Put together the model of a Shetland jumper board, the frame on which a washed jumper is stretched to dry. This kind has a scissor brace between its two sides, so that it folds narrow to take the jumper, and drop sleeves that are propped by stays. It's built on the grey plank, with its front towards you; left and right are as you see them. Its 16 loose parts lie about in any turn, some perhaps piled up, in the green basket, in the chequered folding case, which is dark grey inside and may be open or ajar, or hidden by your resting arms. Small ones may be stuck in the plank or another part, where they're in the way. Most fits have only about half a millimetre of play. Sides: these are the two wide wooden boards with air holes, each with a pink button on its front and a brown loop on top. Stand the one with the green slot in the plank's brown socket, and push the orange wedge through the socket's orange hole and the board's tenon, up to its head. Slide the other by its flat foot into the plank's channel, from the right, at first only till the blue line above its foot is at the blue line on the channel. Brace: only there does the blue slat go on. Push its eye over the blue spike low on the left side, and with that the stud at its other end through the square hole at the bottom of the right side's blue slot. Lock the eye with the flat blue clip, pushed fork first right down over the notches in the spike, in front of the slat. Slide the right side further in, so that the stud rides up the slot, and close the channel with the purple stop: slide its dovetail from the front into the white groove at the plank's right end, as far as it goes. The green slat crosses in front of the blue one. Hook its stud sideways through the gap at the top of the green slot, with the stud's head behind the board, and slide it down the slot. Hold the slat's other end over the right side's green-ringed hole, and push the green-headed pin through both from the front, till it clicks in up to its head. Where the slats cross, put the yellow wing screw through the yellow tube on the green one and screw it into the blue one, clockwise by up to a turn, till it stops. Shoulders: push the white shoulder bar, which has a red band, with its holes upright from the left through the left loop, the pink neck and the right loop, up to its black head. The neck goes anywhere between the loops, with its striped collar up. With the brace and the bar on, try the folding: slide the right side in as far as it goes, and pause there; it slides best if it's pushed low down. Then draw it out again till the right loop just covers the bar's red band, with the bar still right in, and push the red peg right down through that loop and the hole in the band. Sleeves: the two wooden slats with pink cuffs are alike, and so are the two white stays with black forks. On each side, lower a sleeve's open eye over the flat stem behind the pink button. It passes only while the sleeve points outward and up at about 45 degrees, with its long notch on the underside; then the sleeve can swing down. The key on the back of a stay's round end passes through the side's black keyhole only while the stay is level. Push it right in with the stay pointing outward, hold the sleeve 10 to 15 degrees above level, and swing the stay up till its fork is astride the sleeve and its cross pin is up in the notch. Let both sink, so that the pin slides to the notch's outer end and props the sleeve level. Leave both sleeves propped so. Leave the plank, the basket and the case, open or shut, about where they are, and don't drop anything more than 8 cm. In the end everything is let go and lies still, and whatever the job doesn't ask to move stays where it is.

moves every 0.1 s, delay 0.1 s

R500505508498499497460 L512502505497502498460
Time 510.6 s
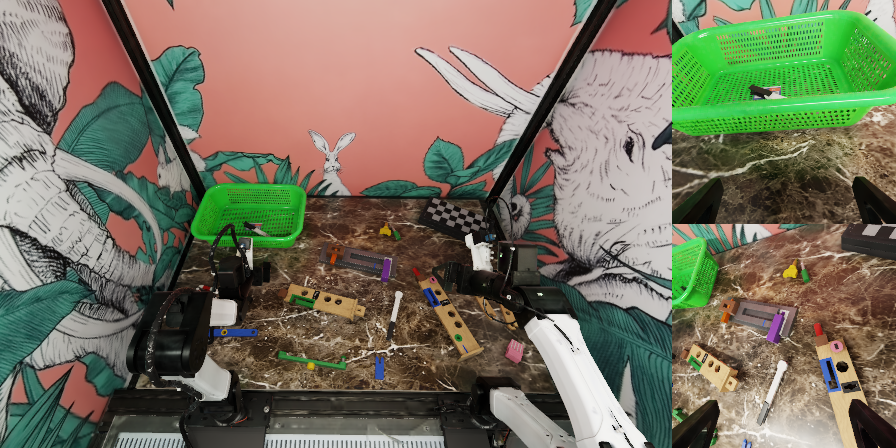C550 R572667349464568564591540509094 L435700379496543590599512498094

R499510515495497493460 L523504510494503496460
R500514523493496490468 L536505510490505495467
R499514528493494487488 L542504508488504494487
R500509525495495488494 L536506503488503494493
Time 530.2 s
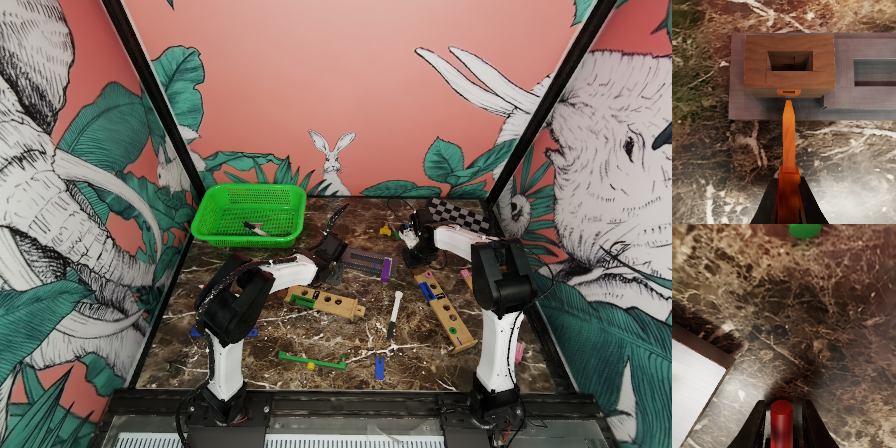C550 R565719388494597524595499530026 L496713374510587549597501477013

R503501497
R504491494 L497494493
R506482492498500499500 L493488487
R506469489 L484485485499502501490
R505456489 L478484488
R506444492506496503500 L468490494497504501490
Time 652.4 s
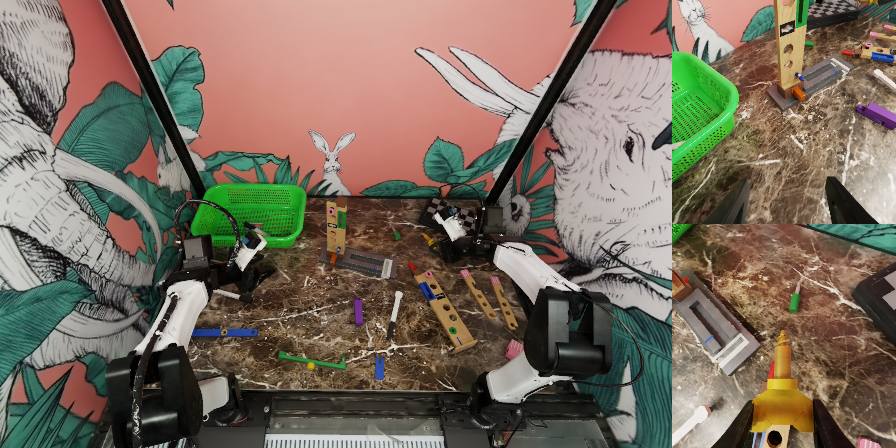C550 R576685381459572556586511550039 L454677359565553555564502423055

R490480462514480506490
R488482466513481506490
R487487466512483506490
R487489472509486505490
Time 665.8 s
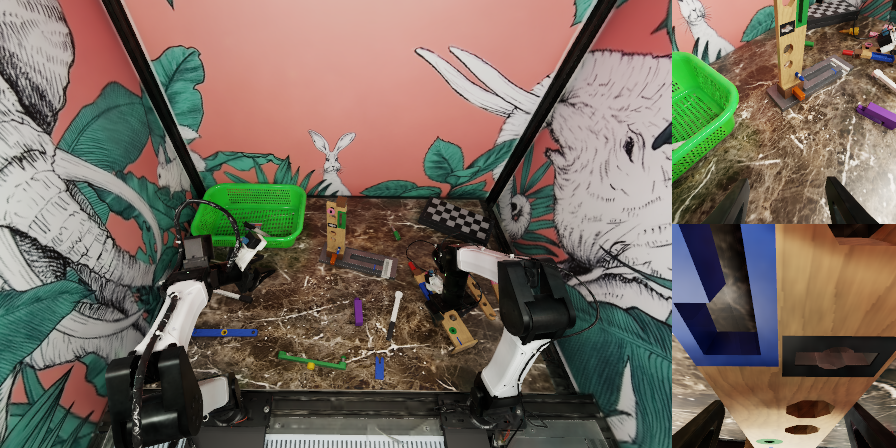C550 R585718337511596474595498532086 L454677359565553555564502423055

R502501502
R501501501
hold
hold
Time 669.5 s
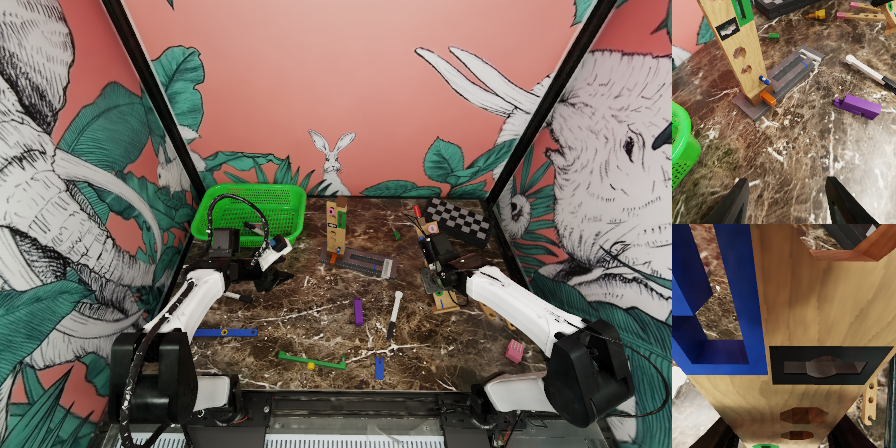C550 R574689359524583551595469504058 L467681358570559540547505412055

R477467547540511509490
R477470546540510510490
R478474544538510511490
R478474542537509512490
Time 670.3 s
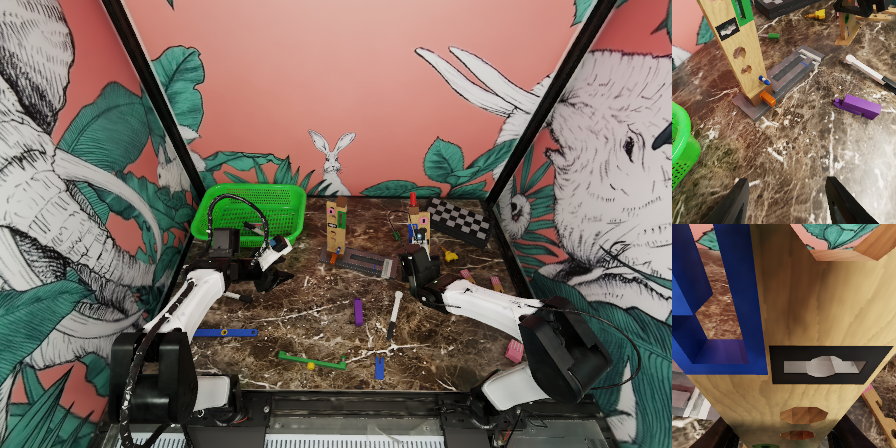C550 R563690375526553581596480482058 L467681358570559540546505412055

R487473522526506511490
R488474519524505511490
R489477516523505511490
R489480514521505511490
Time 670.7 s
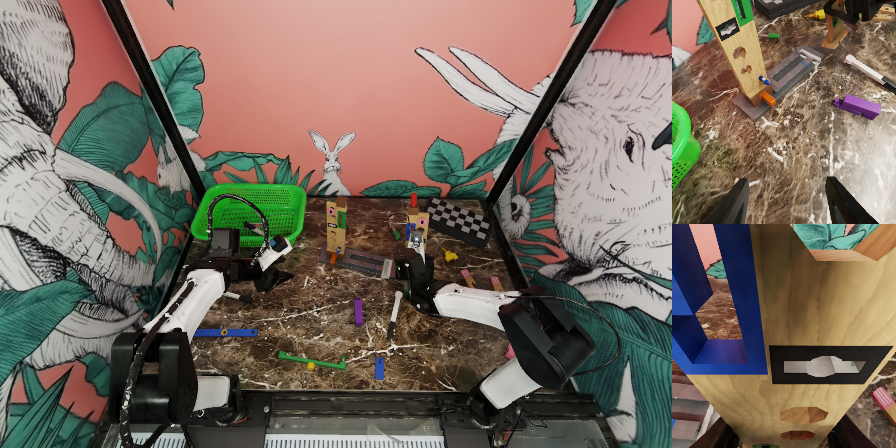C550 R561691379526542587597488477058 L467681358570559540546505412055

R487483513520505510490
R488484512519504510490
R489484511518504509490
R492481509516504509490
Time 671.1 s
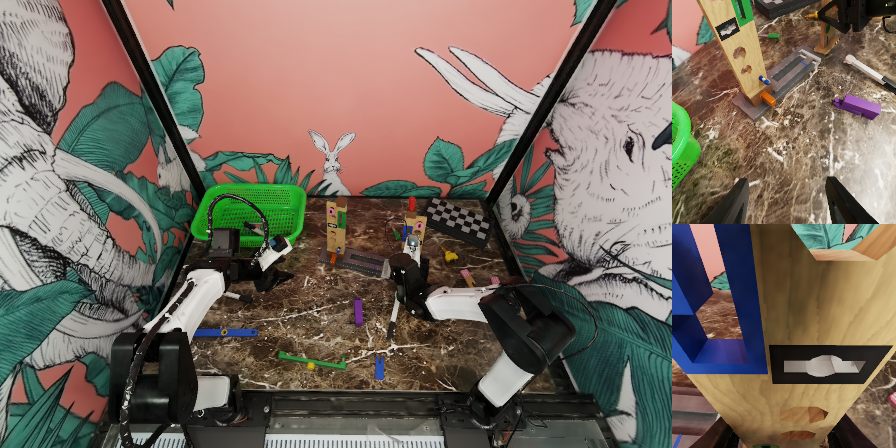C550 R558693381527536589596491475058 L467681358570559540546505412055

R492483508513503508490
R492486506511502507490
R491488506510502507490
R490490505510502507490
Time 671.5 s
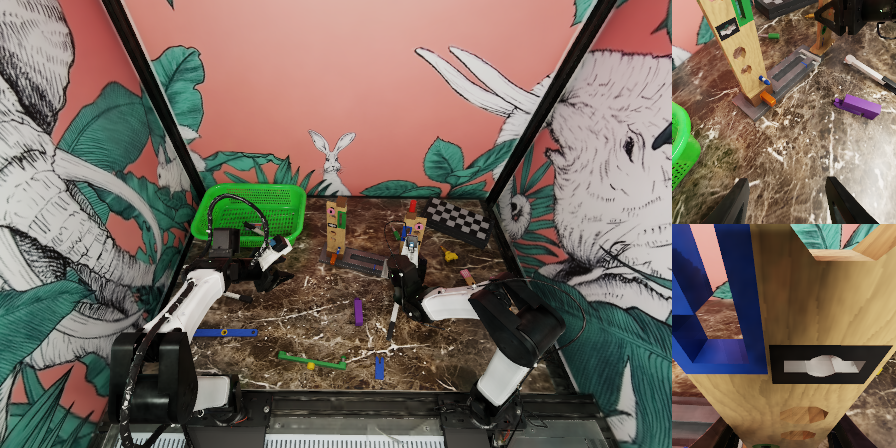C550 R557693382527531591596495473058 L467681358570559540546505412055

R491491505509502506490
R492491505508501506490
R493490504507500505490
R494490504506500505490
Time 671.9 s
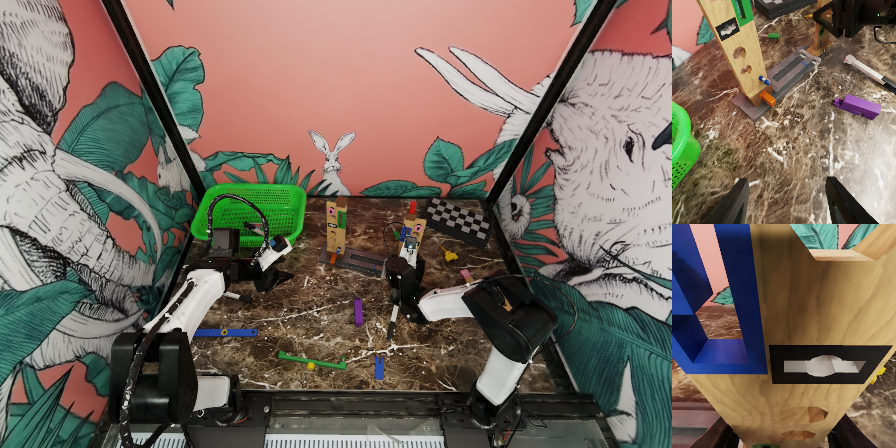C550 R556693383528529591596497471058 L467681358570559540546505412055

R494490504505500505490
R494490504505500505490
R494490503505500504490
R494490503505500504490
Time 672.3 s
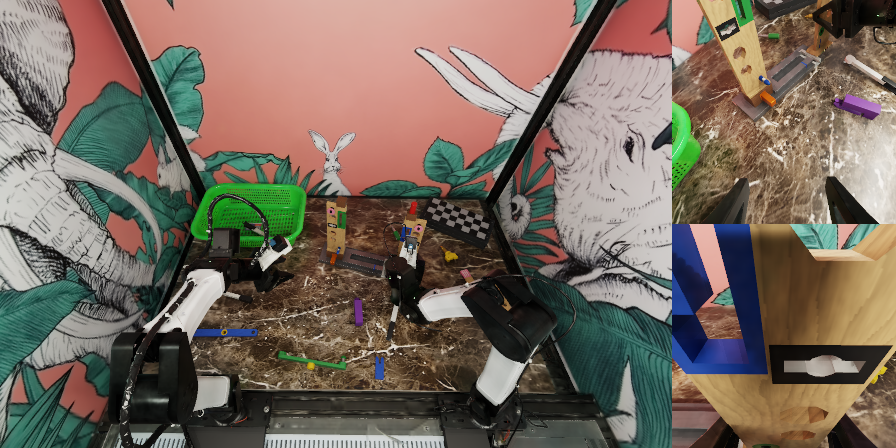C550 R556693383528529592596498471058 L467681358570559540546505412055

R496490503505500503490
R498491504504500503490
R500493503503501502490
R500495502
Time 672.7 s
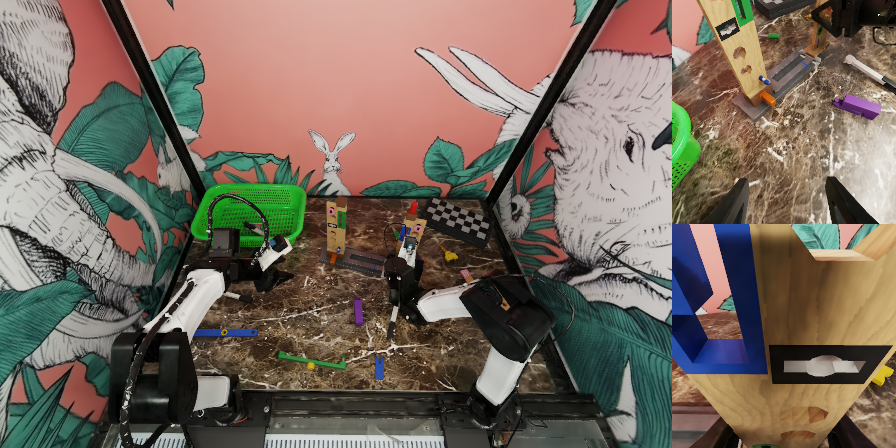C550 R555692383527526593596502472058 L467681358570559540546505412055

R501497502
R501498501
hold
hold
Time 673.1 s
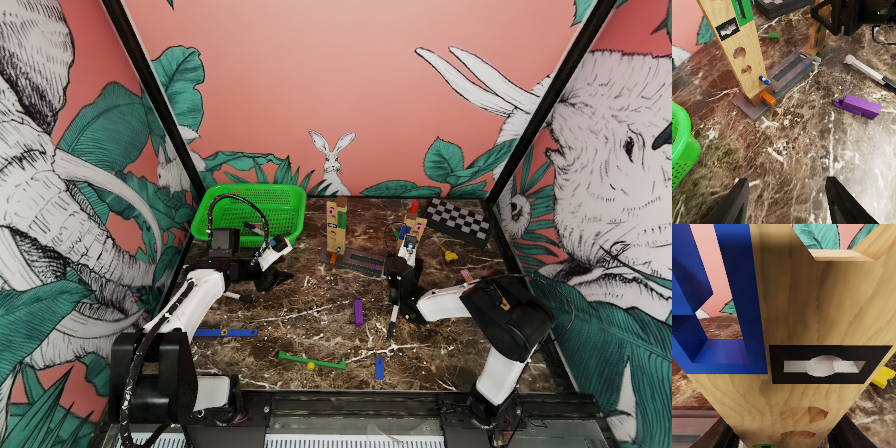C550 R554691384527526593596503472058 L467681358570559540546505412055

hold
R500501501
R499503502
R498505502500500499490
R498507502
R498506501
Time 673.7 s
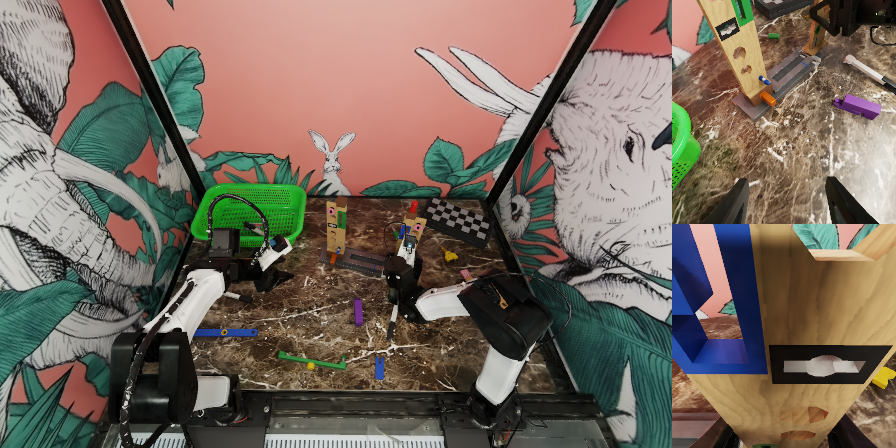C550 R554692384527525593596503471058 L467681358570559540546505412055

R498504501
R497502501
R497502501
R497502500
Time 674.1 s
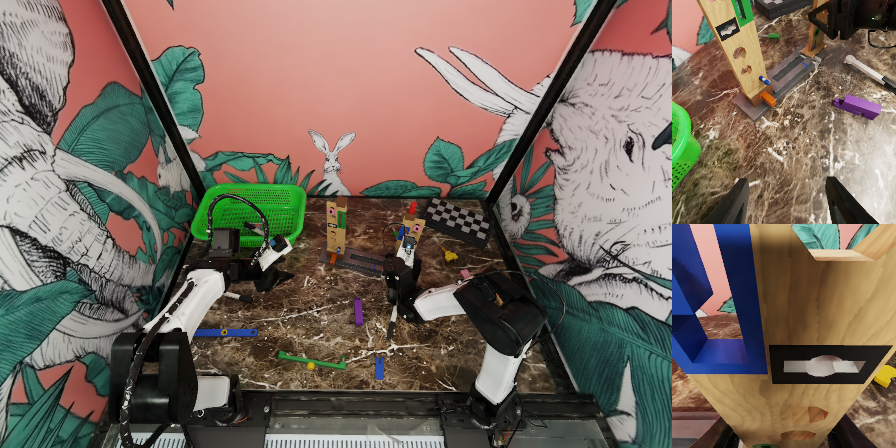C550 R554693385527525593596502471058 L467681358570559540546505412055

R497502500
R496502499
R495502500
R496502499
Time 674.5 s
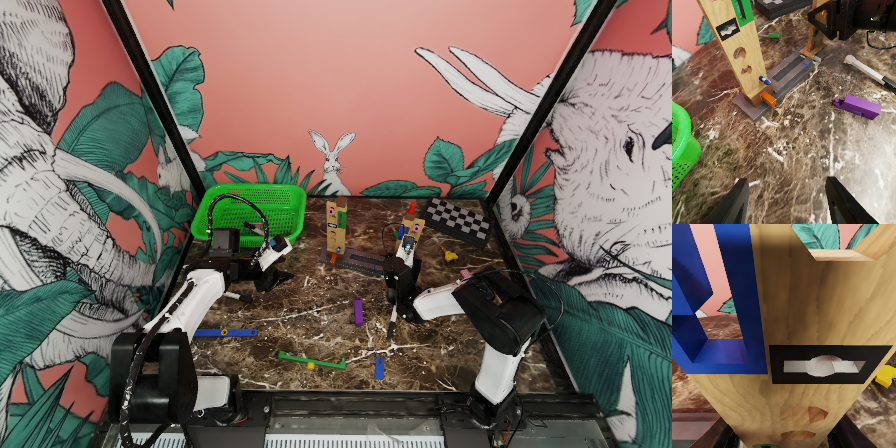C550 R554693385528525593596502471058 L467681358570559540546505412055

R497502499
R498502499
R498502499
R498502499
R498502499
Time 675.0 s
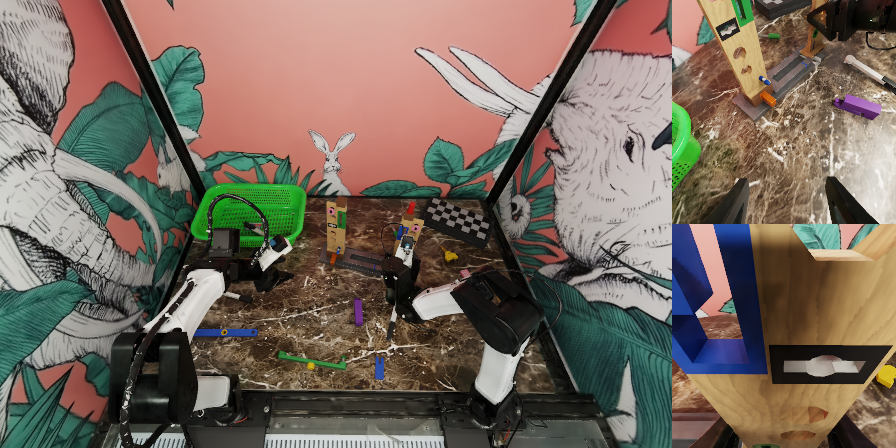C550 R553693385527525593596502471058 L467681358570559540546505412055

hold
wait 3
R499500500
R498501500500501499490
R497501500
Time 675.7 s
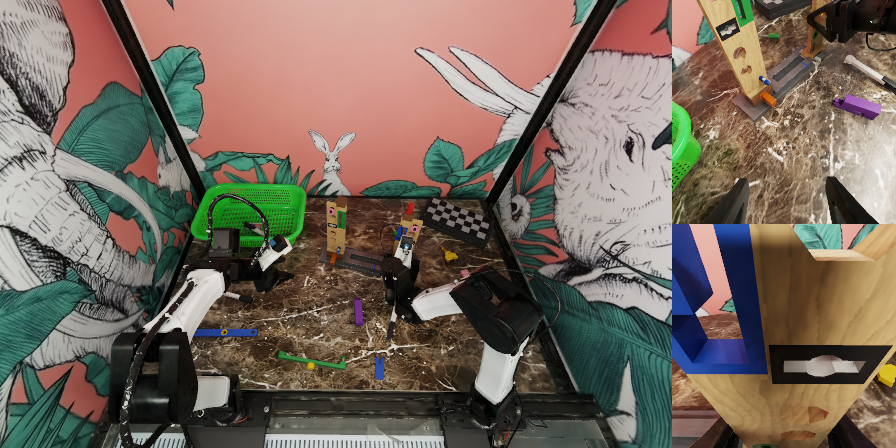C550 R553694385527525593596502471058 L467681358570559540546505412055

R497501500
R497501500
R497501501
R496501501
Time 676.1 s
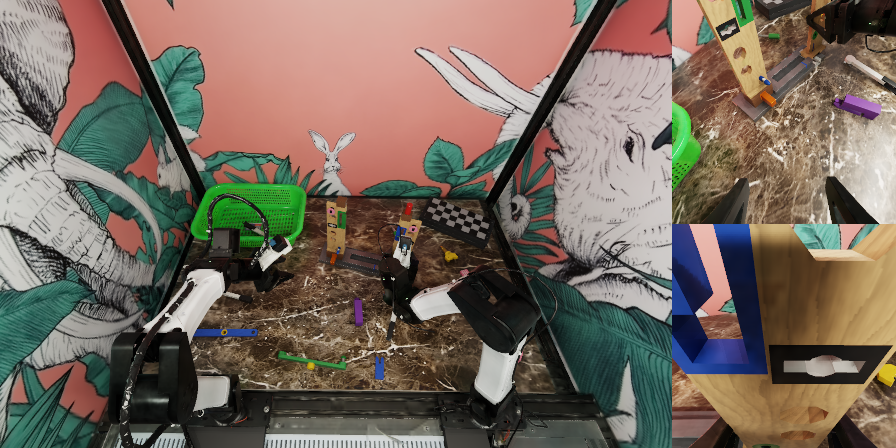C550 R552694385528524593596502470058 L467681358570559540546505412055

R495501502
R497501501
hold
hold
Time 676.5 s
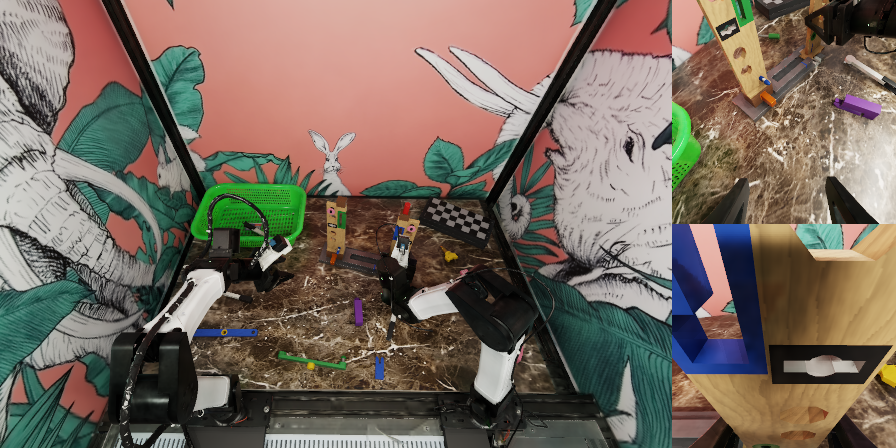C550 R551694385528524593596502471058 L467681358570559540546505412055

hold
R495501501499500500509
R490500503
R485500504
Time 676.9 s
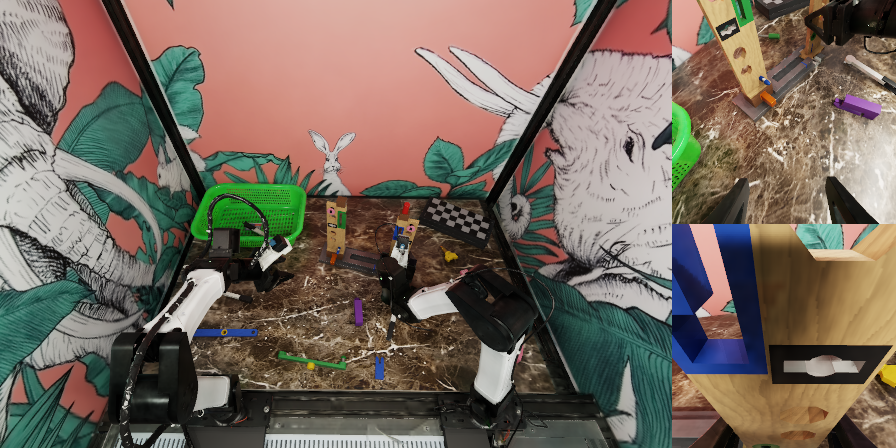C550 R550694386528524593596501471058 L467681358570559540546505412055

R484501504
R485501503
R487501503
R492501502
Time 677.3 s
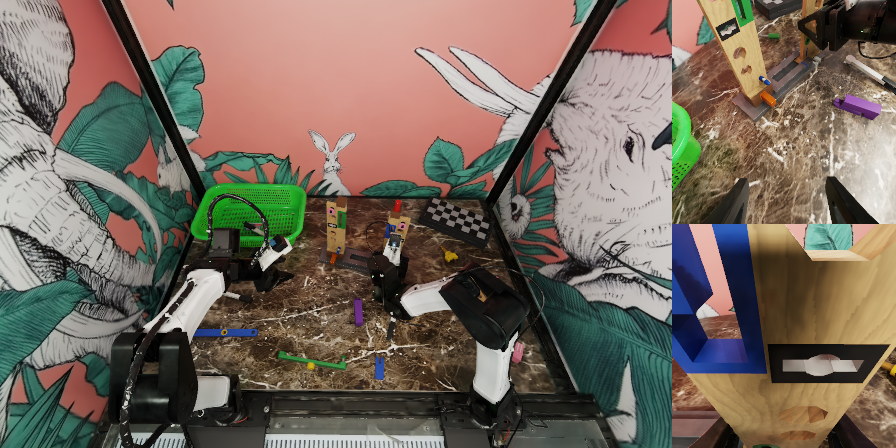C550 R545694387527524593596501472058 L467681358570559540546505412055

R493502501
R494502501
R492502501
R494502501
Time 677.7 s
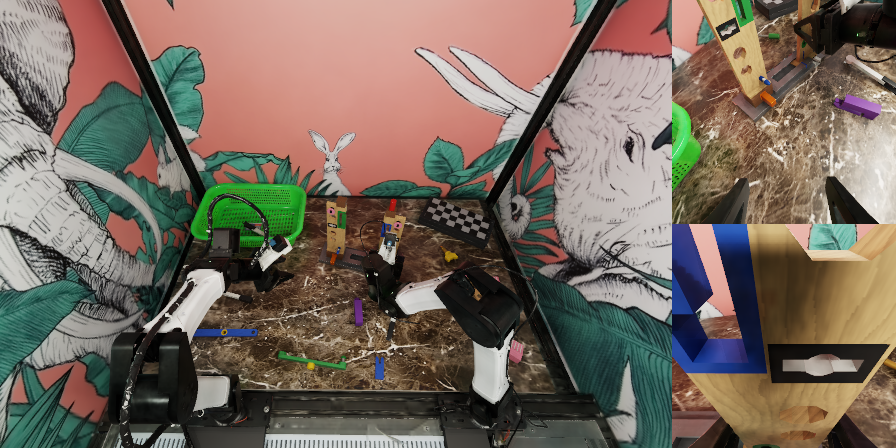C550 R542694388527524593596502471058 L467681358570559540546505412055

R497502500
R498502500
R498502500
R497502501
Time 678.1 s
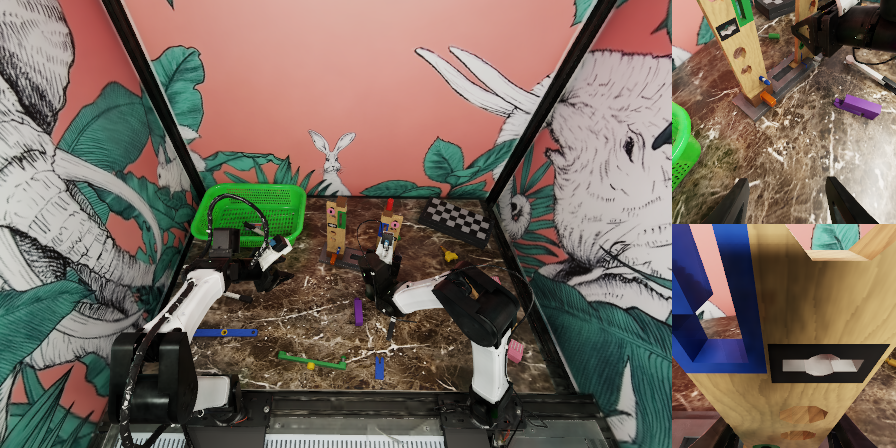C550 R540694388527524593596502471058 L467681358570559540546505412055

R496502500
R496502500
R497501500
hold
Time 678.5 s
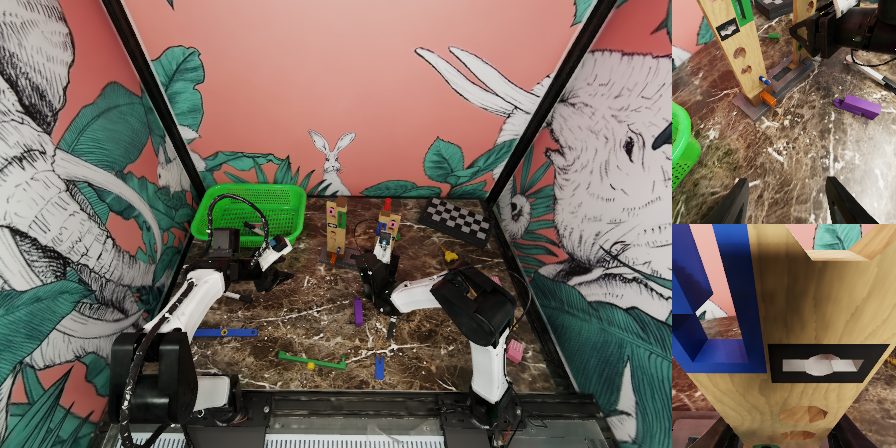C550 R538694389527524593596502471058 L467681358570559540546505412055

R501502500
R501502499
R501502499
hold
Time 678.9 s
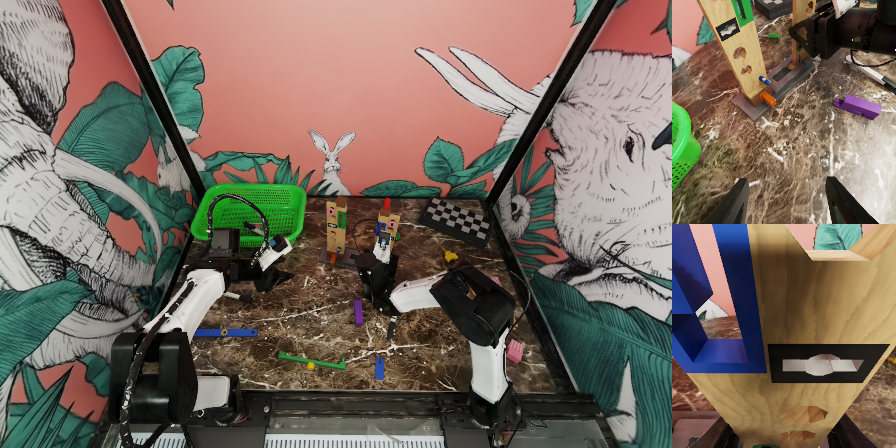C550 R538694389528524593596502471058 L467681358570559540546505412055

hold
hold
hold
hold
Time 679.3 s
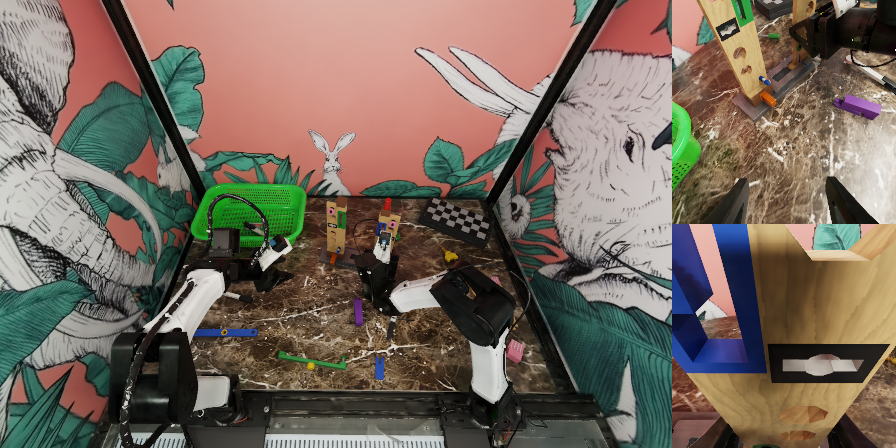C550 R538694389528524593596502471058 L467681358570559540546505412055

R500501500499499500521
R500501500499499500521
R500501500499499500512
hold
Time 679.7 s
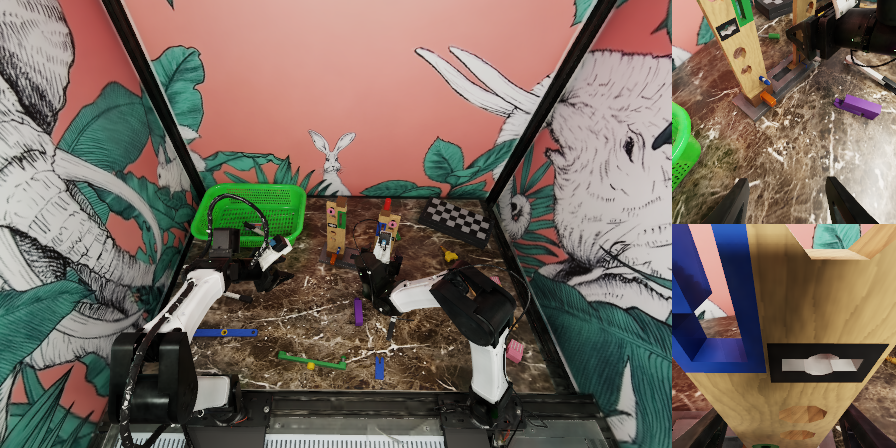C550 R538694389528525593596502471078 L467681358570559540546505412055

hold
hold
R497497490 L492506498500500504492
R494493480501500501500 L485513495500500509492
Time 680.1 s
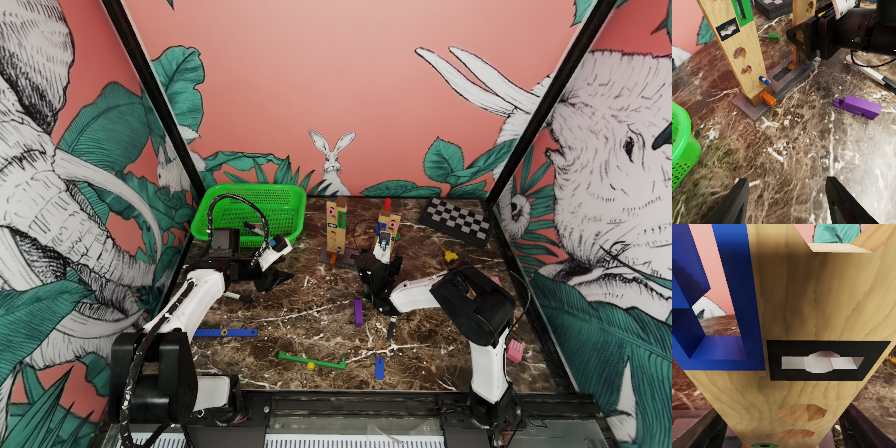C550 R539694389528525593596501471078 L467681358570559540546505412054

R491490469 L477520488499502515495
R493485461 L470527481498503520500
R500481474503502503500 L467532474496506523500
R507480489503502504500 L467535468494509524500
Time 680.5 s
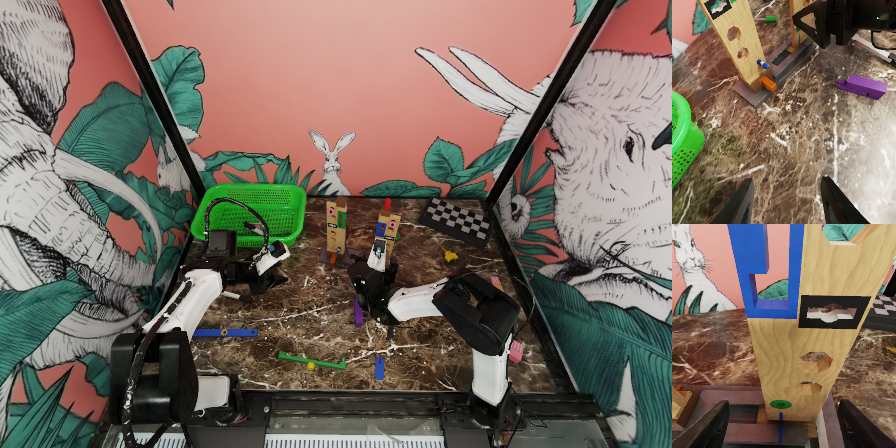C550 R533692380524525594597502474078 L462685356565565539543511410048

R511486499503503503500 L474530470494509520500
R511492500502503502495 L476534469492509519500
R510495500501502501495 L476538467491510518500
R510496500501502500495 L476541466490509518500
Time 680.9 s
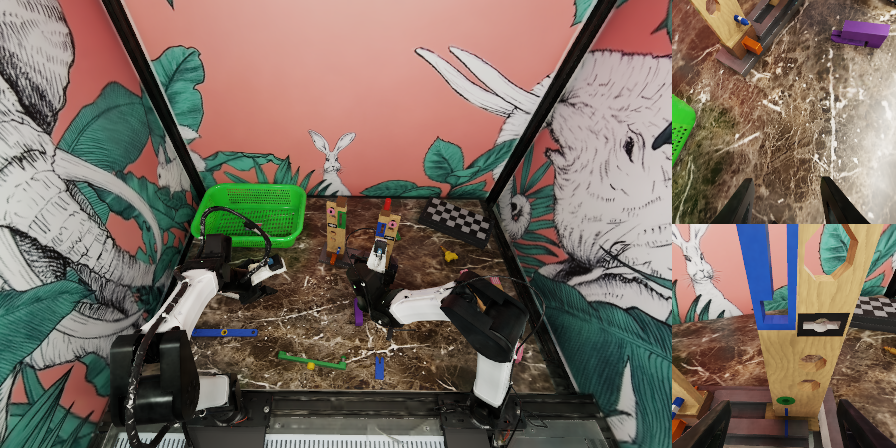C550 R532689379524524594596506474074 L454692350554578533531518407048

R510496499501502500495 L472543462488510518500
R509496499501502500495 L470540459487511519500
R509495499501502500495 L472533463488510517500
R507494500501502501495 L473527461488511516500
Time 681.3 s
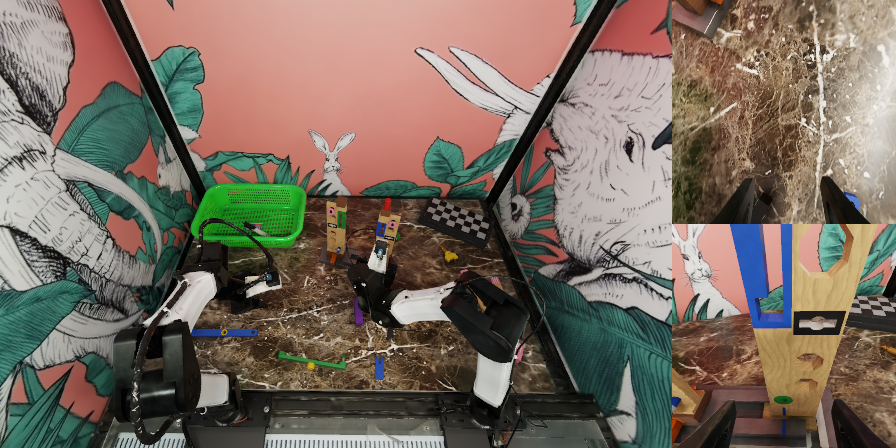C550 R533689379524524594596505474068 L447700344545586525521517404048

R505494500501502501495 L474522461488511515500
R503497500501501500495 L476519462488509513500
R501500500500501500495 L480517463487508511500
R501502500500500499495 L484515465487507509500
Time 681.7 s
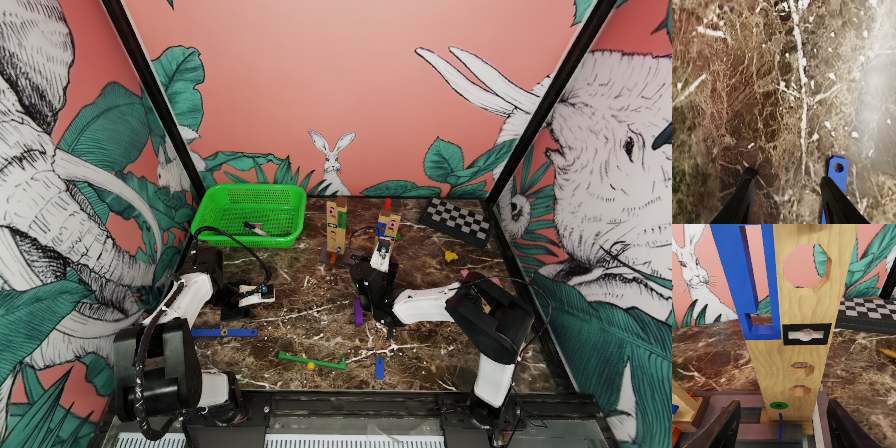C550 R534688379525523594596507473061 L440704339535592518511515402048

L486513467488507508500
L488512468488505507500
L491511471489504505500
L493512472489503504500
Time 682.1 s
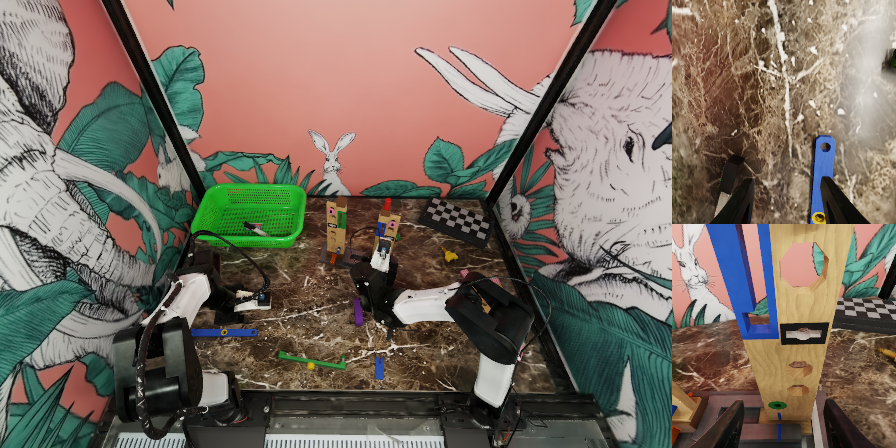C550 R535688379525523594596507473057 L436705335529595512504512401048

L494513473489503504500
L494514473489503504500
L495514473489502504500
R500502500 L496512475490502503500
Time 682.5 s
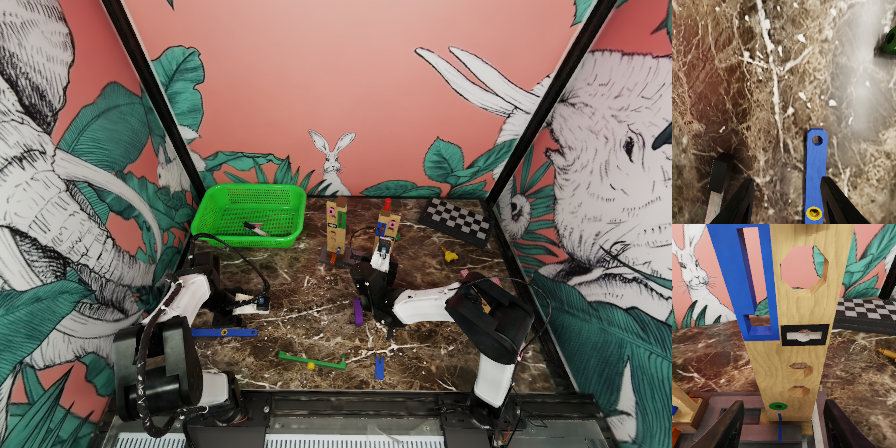C550 R535687379525523594596507473057 L435707334527596510501510401048

R500502500 L497509477491501502500
R500502500 L497508480492500501500
R500502500 L498507480492500501500
L498507480492500501500
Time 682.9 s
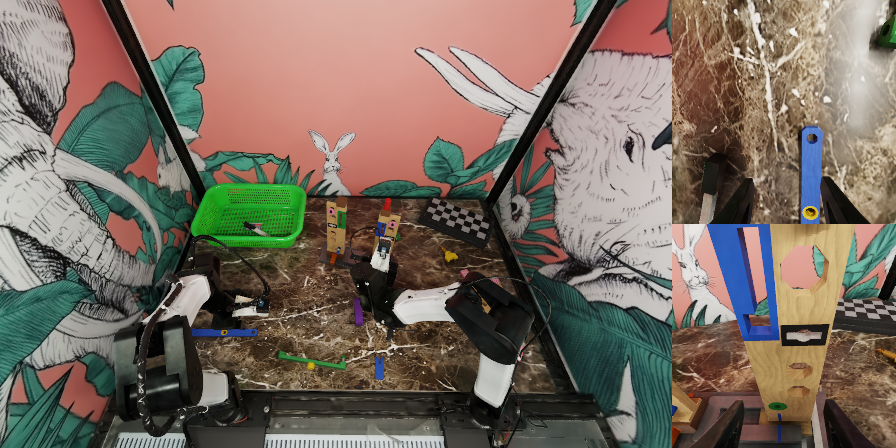C550 R535687379525523594596507473057 L434708333526596509499509400048

L499507480492500501500
L499506482492500501500
L499503488494500501500
L499501493497500500500
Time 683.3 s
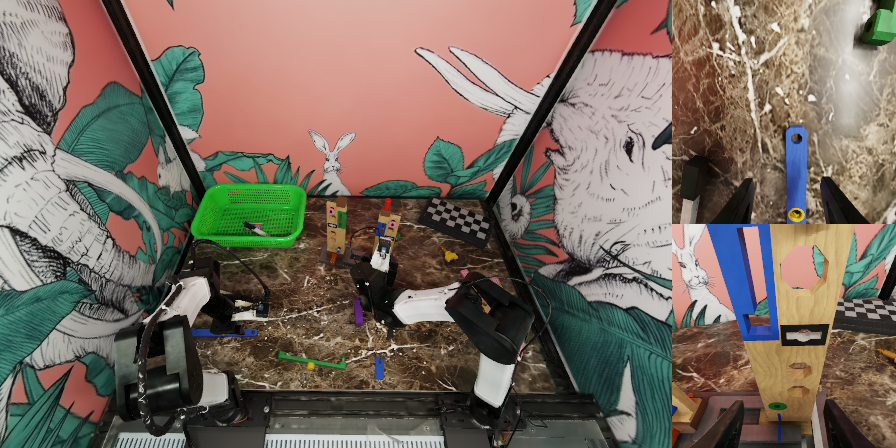C550 R535687379525523594596507473057 L434709329525597504499504400048

L500501497
hold
hold
hold
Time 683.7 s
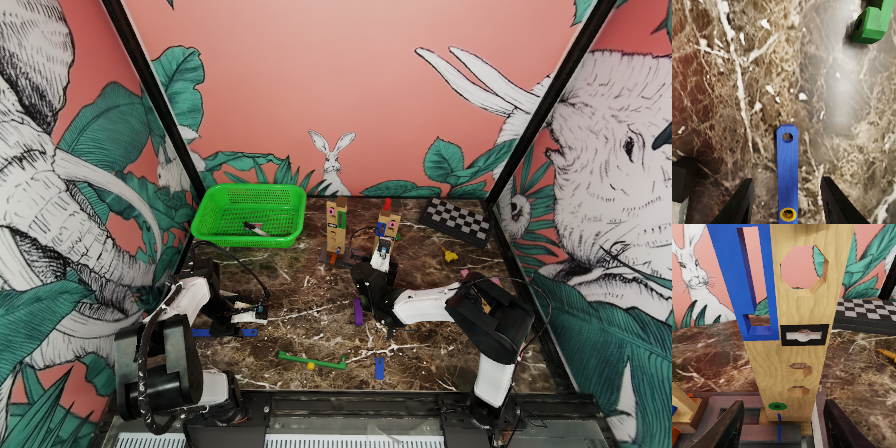C550 R535687379525523594596507473057 L434709327525597502499502400048

hold
L504507501
L507514501
L508517502
L505512506
L503509509503498501500
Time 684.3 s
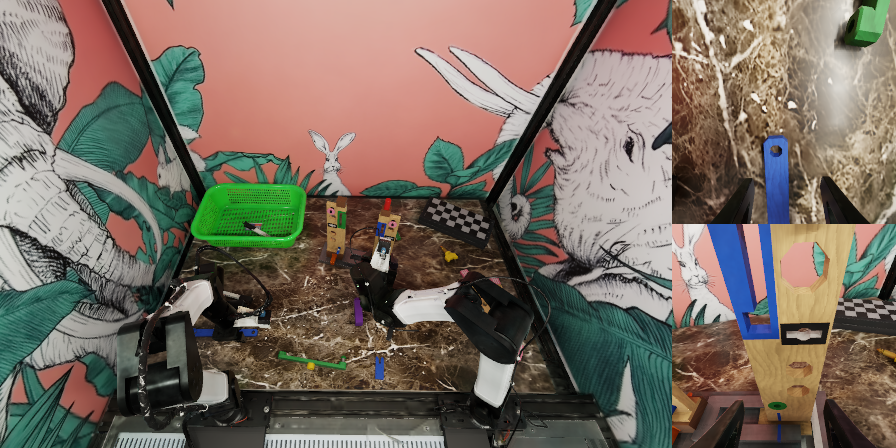C550 R535688379525523594596506473057 L435713325526597498498499400048

L502508510503498501500
L503510508502498500500
L503510507
L502508508503498500500
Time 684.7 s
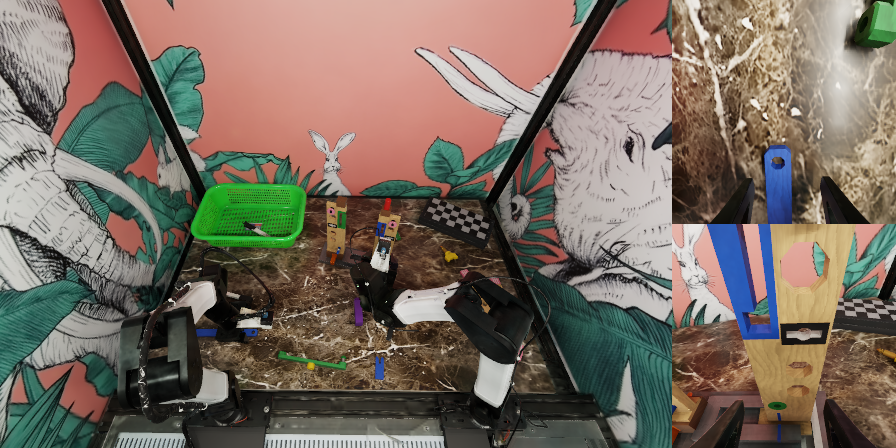C550 R535688379525523594596506473057 L436716326526597499498499400048

L502507508503498501500
L502508508503499500500
L502507507503499500500
L501504507
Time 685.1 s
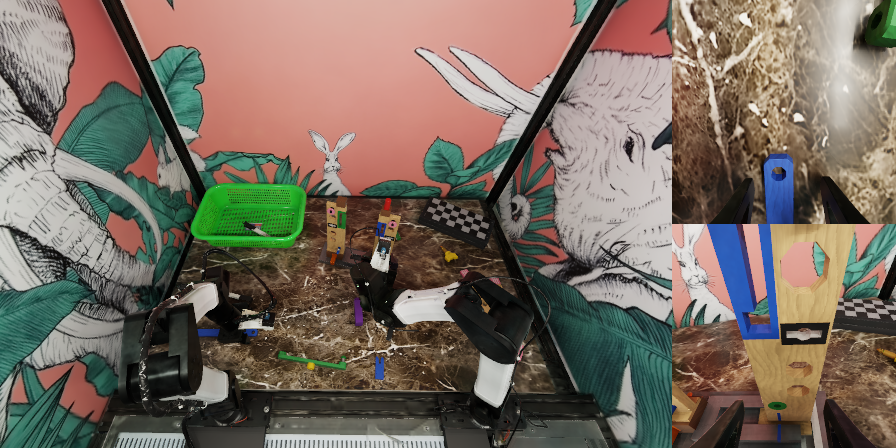C550 R535688379525523594596506473057 L437719326525597499499499400048

L501501507503499500500
L501500508503499500500
L501500508503499500500
L501500508503499500500
L501500507503499500500
L501500507503499500500
L501500507503499500500
L501500507503499500500
L501500507
L501500507
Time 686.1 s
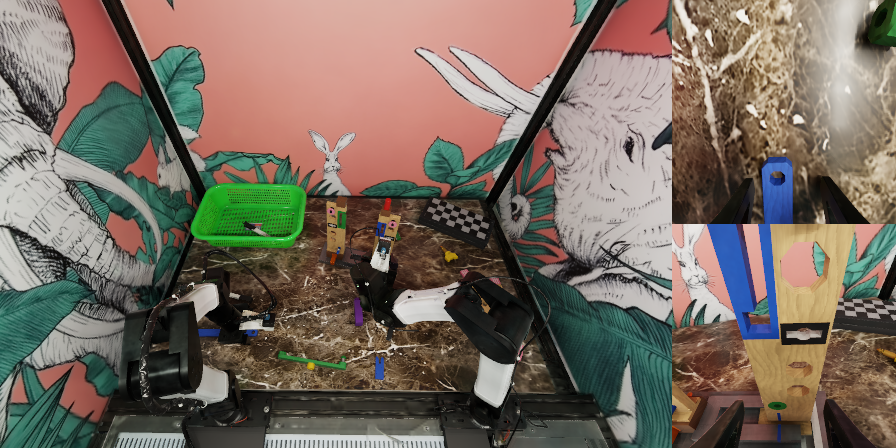C550 R535688379525523594596506473057 L437719326525597499499499400048

L501500507503499500500
L501500507
L501500507503499500460
L501500507503499500460
L501500506502499500472
L501500504501499500481
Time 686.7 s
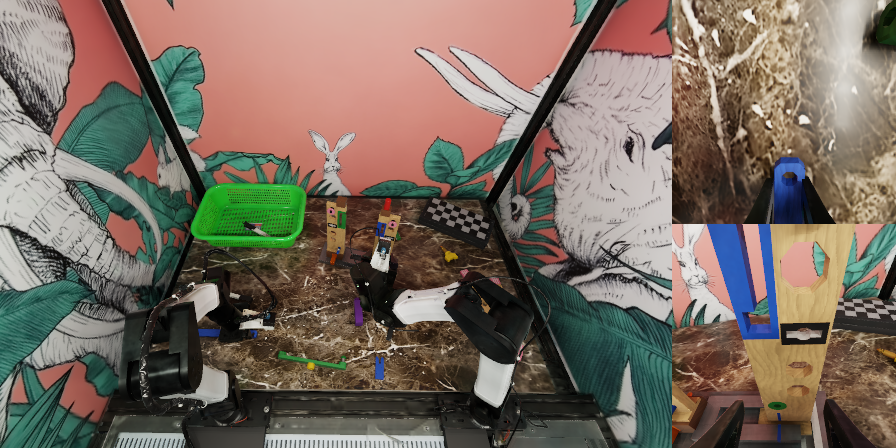C550 R535688379525523594596506473057 L437719327525597500500500400019

L501500503501500500481
L500500503501500500481
L500500503
L500500503
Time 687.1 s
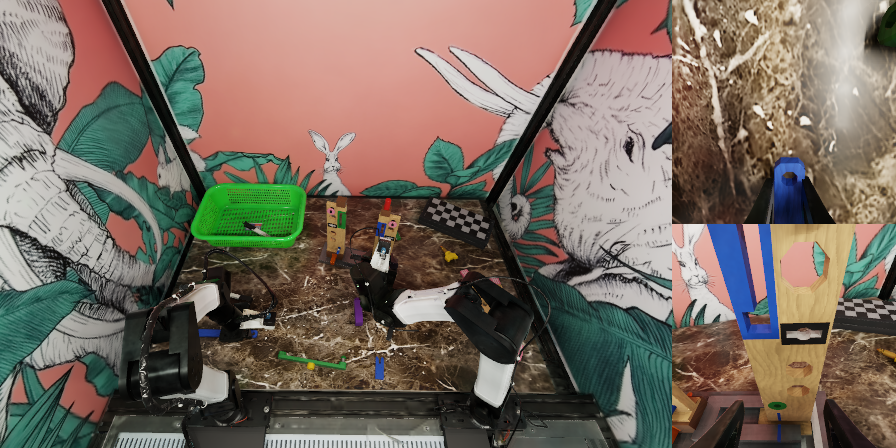C550 R535688379525523594596506473057 L437719327525597500500500400019

L500500503
L500500503
L500500503
L500500502
hold
L500491501
L500481501
L501474504500497499490
L503470502498495499490
L508469499496491497490
L512470497494488495490
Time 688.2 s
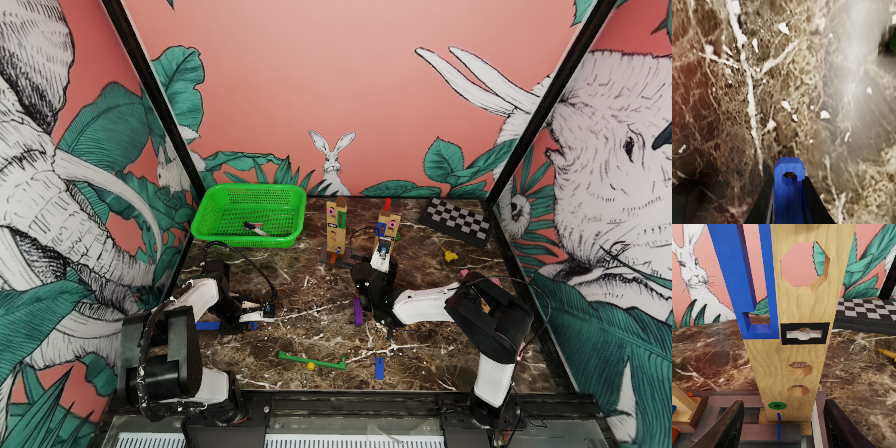C550 R535688379525523594596506473057 L437713332525597505502504400019

L515467498492483494490
L517465500491480493490
L520464501489477492490
L522465499488474491490
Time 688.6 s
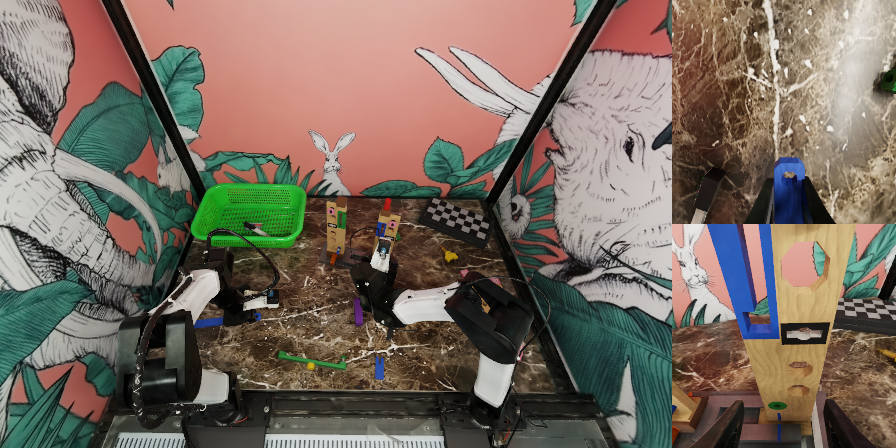C550 R535688379525523594596506473057 L441706335528596505515500401019

L522467497486473490490
L522469495485472490490
L521471495484472490490
L521472494482473490490
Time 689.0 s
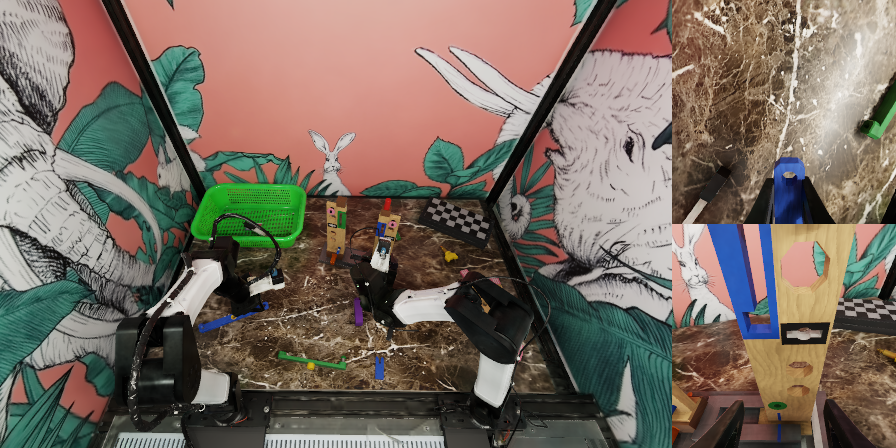C550 R535688379525523594596506473057 L448697337535594505538491408019

L520474493481473491490
L519476493480474491490
L517477491479474492490
L515478490479475492490
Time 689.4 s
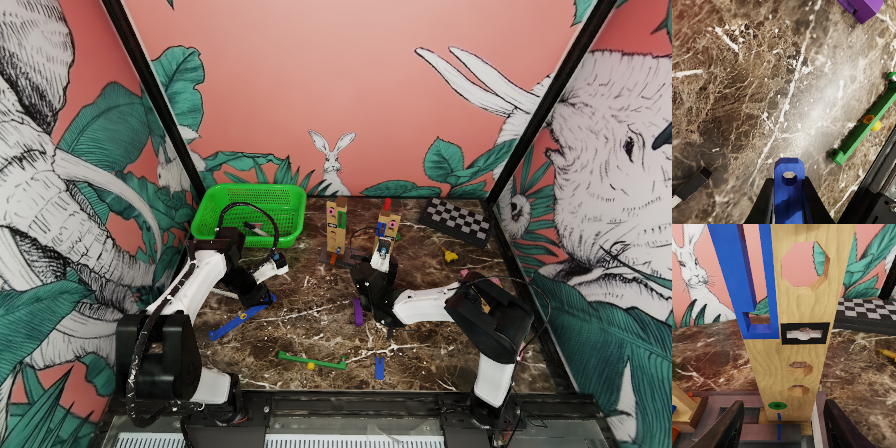C550 R535688379525523594596506473057 L455691339541591502557476422019

R492499495500496499495 L514479489478475492490
R484498491499492498495 L513480488478476493490
R475496484499487496495 L512481488477477493490
R467491479500482495495 L511481488477477493490
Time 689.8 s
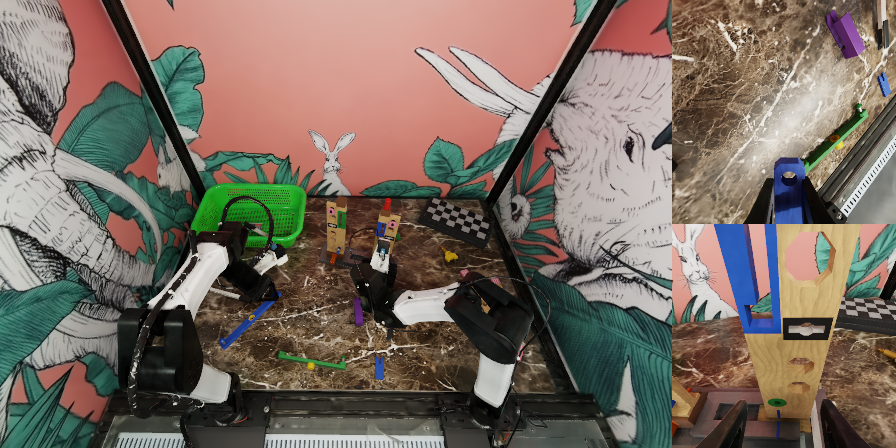C550 R534689378523524594597504475052 L459686338547588497571460442019

R461485472502479494495 L510483488477478494490
R460477470504477495495 L509484487477478494490
R469473478505483498495 L507487488481484495490
R470472477506482499495 L506488488481484495490
